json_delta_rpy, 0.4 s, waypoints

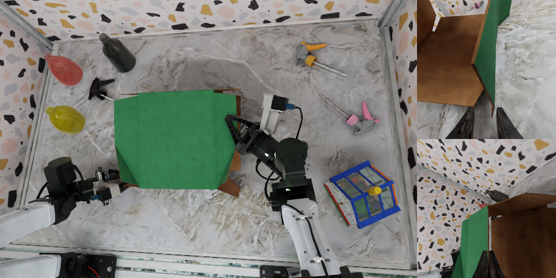R 374 -140 200, 67 74 -6, 31 -35 -88, 3. L 253 164 48, 31 -87 -37, -89 -14 -43, 25. Camera 146 -210 844, 27 18 -95, 4 -98 -17

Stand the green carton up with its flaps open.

{"right": {"position": {"x": -0.3, "y": -0.6, "z": 1.7}, "rotation": {"roll": -0.1, "pitch": -0.3, "yaw": 0.0}, "grip": 0.00}, "left": {"position": {"x": -12.4, "y": 22.5, "z": 46.8}, "rotation": {"roll": -1.6, "pitch": 6.2, "yaw": 0.3}, "grip": 0.18}}
